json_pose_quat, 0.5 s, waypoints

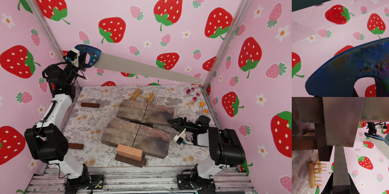R 285 -173 173, 27 96 1, -6 1 100, 20. L 500 293 520, 81 -41 42, -17 -85 -50, 27. Camera -122 -29 871, 66 0 -75, 0 -100 0
{"right": {"position": [0.285, -0.173, 0.173], "rotation": [0.119, 0.075, 0.699, 0.701], "gripper": 0.020}, "left": {"position": [0.500, 0.293, 0.520], "rotation": [0.049, -0.468, 0.269, -0.840], "gripper": 0.027}}

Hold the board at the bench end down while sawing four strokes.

{"right": {"position": [0.284, -0.172, 0.171], "rotation": [0.113, 0.079, 0.700, 0.701], "gripper": 0.000}, "left": {"position": [0.500, 0.293, 0.519], "rotation": [0.049, -0.468, 0.270, -0.840], "gripper": 0.000}}
